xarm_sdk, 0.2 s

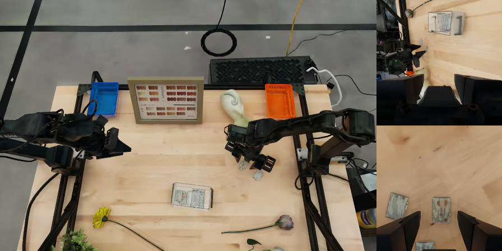R 12 -209 34, -22 10 -97, 51 86 -3, 46. L -12 203 255, -4 -75 -66, 2 66 -75, 45. Camera -275 -10 1047, 40 2 -91, 1 -100 -1
right.set_servo_cartesian([12.1, -208.9, 33.7, -178.3, -13.8, 149.2])
right.set_gripper_position(486)
left.set_servo_cartesian([-11.9, 203.3, 255.1, -131.1, -0.4, 177.6])
left.set_gripper_position(482)

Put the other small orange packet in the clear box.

right.set_servo_cartesian([13.1, -208.5, 25.6, -178.2, -14.1, 149.2])
right.set_gripper_position(492)
left.set_servo_cartesian([-11.7, 203.2, 255.1, -131.2, -0.4, 177.6])
left.set_gripper_position(484)
